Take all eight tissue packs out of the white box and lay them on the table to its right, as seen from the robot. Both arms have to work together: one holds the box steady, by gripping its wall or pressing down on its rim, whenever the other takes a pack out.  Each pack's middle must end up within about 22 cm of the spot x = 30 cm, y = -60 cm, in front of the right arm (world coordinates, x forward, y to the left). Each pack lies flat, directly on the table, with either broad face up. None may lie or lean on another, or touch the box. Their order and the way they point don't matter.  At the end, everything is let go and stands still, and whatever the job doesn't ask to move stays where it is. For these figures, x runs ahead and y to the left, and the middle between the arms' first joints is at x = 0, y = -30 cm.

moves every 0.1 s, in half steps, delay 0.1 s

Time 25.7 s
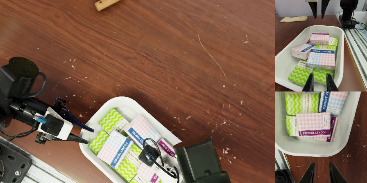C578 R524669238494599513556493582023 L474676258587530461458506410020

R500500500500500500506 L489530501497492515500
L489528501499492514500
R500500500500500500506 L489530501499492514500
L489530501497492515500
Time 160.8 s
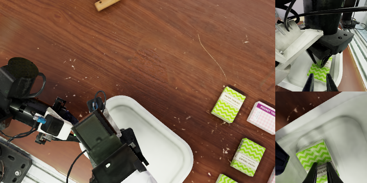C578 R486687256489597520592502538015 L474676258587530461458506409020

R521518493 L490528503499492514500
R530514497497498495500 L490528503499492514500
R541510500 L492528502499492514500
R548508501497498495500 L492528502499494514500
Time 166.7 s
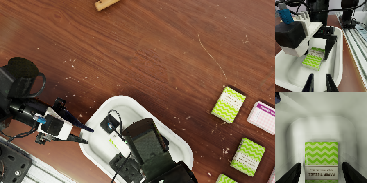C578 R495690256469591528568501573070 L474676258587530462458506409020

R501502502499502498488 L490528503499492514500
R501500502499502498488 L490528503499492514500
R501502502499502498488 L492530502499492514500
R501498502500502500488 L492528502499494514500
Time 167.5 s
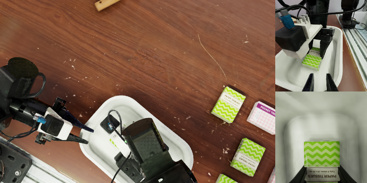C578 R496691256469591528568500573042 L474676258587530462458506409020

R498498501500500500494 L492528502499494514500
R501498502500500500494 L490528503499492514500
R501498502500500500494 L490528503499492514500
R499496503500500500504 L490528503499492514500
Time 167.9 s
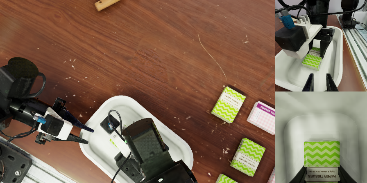C578 R496691256470591528568500573041 L474676258587530462458506409020

R498496501 L492528502499494514500
L492528502499494514500
L492528502499492514500
L490528503499492514500
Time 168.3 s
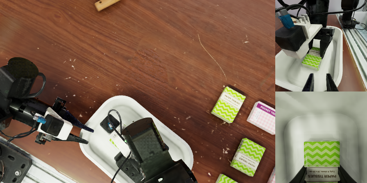C578 R496691256470591527568501573042 L474676258587530462458506409020

L490528503499492514500
L492528502499494514500
L492528502499494514500
L490528503499492514500
L490528503499492514500
L490528503499492514500
L492528502499494514500
R502488492497500499500 L492528502499494514500
R507476483494498497500 L490528503499492514500
R509438484494494497500 L490528503499492514500
R512402489496490500500 L490528503499492514500
R526374490499484503500 L492528502499494514500
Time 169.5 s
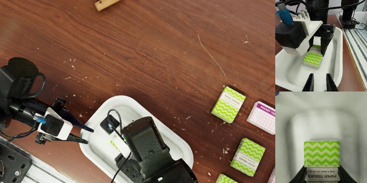C578 R496687255471592525568501574042 L474676258587530462458506409020

R546370484497476504500 L492528502499494514500
R567408477494476501500 L492528502499492514500
R578442476492474502500 L490528503499492514500
R575468475492474502500 L490528503499492514500
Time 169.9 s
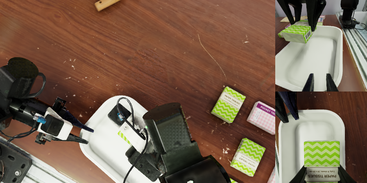C578 R504667258468591528564499577042 L474676258587530462458506409020

R576482481495476503500 L490528503499492514500
R571482488501476506500 L492528502499494514500
R572484495504476507500 L492528502499494514500
R544486492504480507500 L490528503499492514500
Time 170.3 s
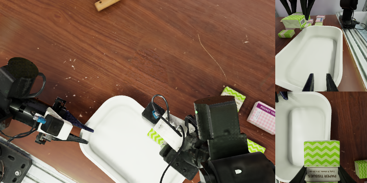C578 R519665258467592523560502580042 L474676258587530462458506409020

R541494496506480506500 L490528503499492514500
R546506497504480507500 L490528503499492514500
R562516500504482507500 L492528502499494514500
R549518498501486506500 L492528502499494514500
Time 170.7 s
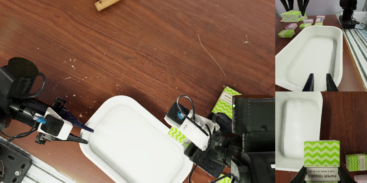C578 R530665260465591524556499583042 L474676258587530462458506409020

R537532500500484504500 L490528503499492514500
R534542504503484505500 L490528503499492514500
R546556509503486505500 L492528502499494514500
R540548506503488505500 L492528502499494514500
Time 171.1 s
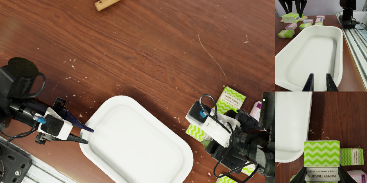C578 R539669262465590524554498584042 L474676258587530462458506409020

R524562498501488506500 L490528503499492514500
R511570494501488506500 L490528503499492514500
R505576493499490507500 L492528502499494514500
R506572494498492508500 L492528502499494514500
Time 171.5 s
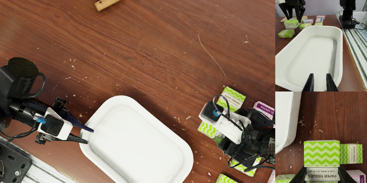C578 R546678263465590524552497586042 L474676258587530462458506409020

R503546496499494507500 L490528503499492514500
R495538491499494507500 L490528503499492514500
R489534483498494508500 L492528502499494514500
R486540478494496510500 L492528502499494514500
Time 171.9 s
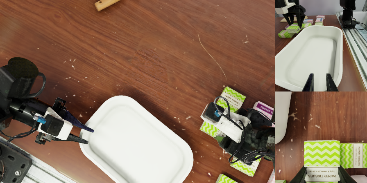C578 R548684265465590525550496586042 L474676258587530462458506409020

R487540475490496510500 L490528503499492514500
R487534477491498509500 L490528503499492514500
R486530478491498509500 L492528502499494514500
R487530475491498509500 L492528502499494514500
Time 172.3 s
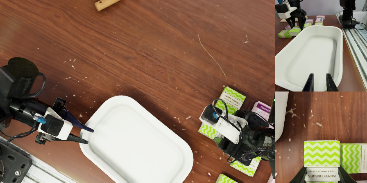C578 R548688264465591523550498587042 L474676258587530462458506409020

R486532474491498509500 L490528503499492514500
R486530474491498509500 L490528503499492514500
R487522475491498509500 L490528503499492514500
R487516480493498508500 L492528502499494514500
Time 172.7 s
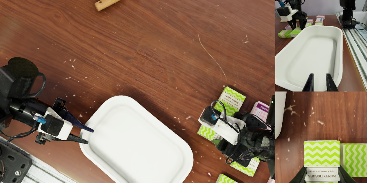C578 R548690263464591522550499587042 L474676258587530462458506409020

R487514480493498508500 L492528502499494514500
R487514480494498510500 L490528503499492514500
R487514480494498510500 L490528503499492514500
R488512482493498508500 L490528503499494514500
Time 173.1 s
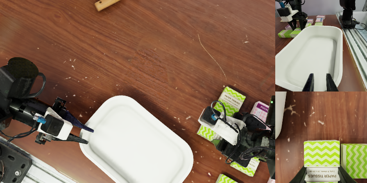C578 R548691263463590522550500587042 L474676258587530462458506409020

R491508487496498505500 L492528502499494514500
R493502492 L492528502499494514500
R496500493 L491528500499494514500
R497500495 L492528502499492514500
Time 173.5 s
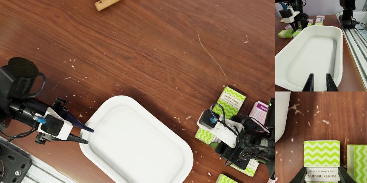C578 R547693261461590520549502587042 L474676258587530461458506409020

L490528503499492514500
L490528503499492514500
L490528503499492514500
L492528502499494514500
L492528502499494514500
L492528502499492514500
L490528503499492514500
R503498501500500500528 L487520498494494519500
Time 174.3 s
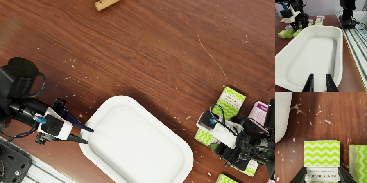C578 R546693260460590519549503587042 L474676258587530461458506409020

R503498501500500500528 L483512493491494521500
R500484496497500499517 L477504487491496521500
R498468488494500501500 L474492482493502517500
R499436489 L460472485496506509500
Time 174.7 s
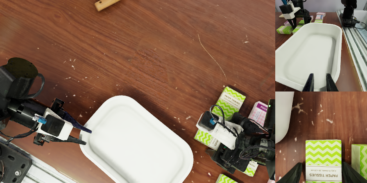C578 R546693259460590517549506587068 L472676258586535462459501409020

R501404497498500501500 L451454493496508502500
R503404510504500498500 L458450502498506496500
R503424510504500498500 L474446498500510488500
R501452502502500499500 L489448497500510484500
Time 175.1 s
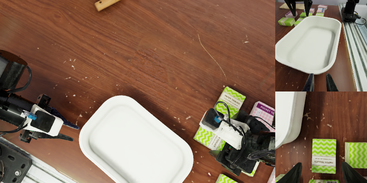C578 R546681259460590517549506587068 L465675260583543465462498407020

R501466502 L498450501501508481500
R504466507 L505448509504504477500
R506462515508500498500 L509448516505502477500
R505462518510500497500 L511448519505500477500
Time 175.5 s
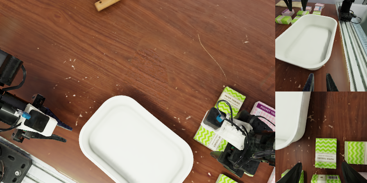C578 R546678258459590515549508587068 L462674259581545463460496408020

R504464516510500497500 L512448521504500477500
R505464518510500497500 L513448520504500477500
R506470515510500497500 L513452516504500477500
R505474513508500498500 L514454513504500477500
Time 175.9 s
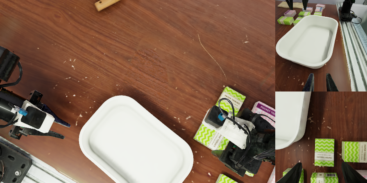C578 R546675259459590516549507587068 L462672261582545463460496408020

R505478513508500498500 L515456510504500477500
R505480513508500498500 L516456512502500478500
R505480513508500498500 L518456513502500478500
R505480513508500498500 L518458513502498478500
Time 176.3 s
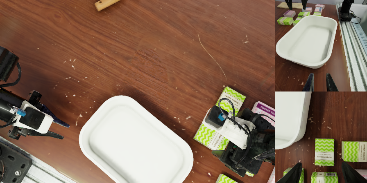C578 R546675259459590516549507587068 L461672261582544463460497408020

R505482513508500498500 L516462512503498480500
R503488510 L511472508500498484500
R502496504 L508480507500500488500
L506488503499500494500
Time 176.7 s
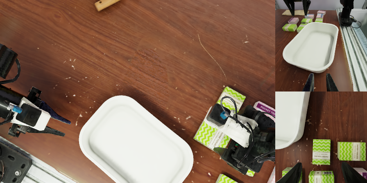C578 R546672261460590519549503587068 L463668262585539464460501408020

L503496501
hold
hold
hold
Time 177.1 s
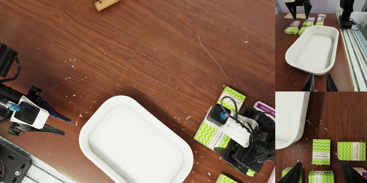C578 R546672261460590519549503587068 L464666262586536464460501408020

hold
hold
hold
hold
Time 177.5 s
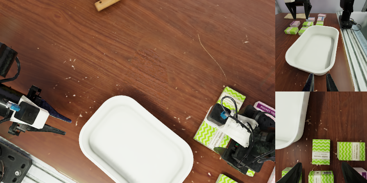C578 R547672261460590519549503587068 L464666263586536464460502408020

hold
hold
hold
hold
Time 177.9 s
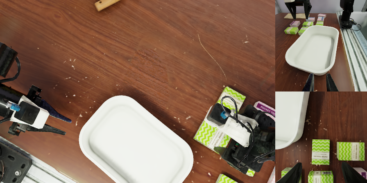C578 R547672261460590520549503587068 L464666263586536464460502408020

hold
hold
hold
hold
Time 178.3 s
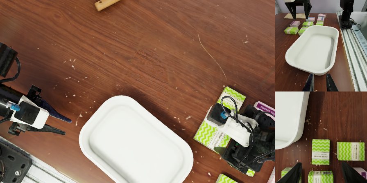C578 R547672261460590520549503587068 L464666263586536464460501408020

done
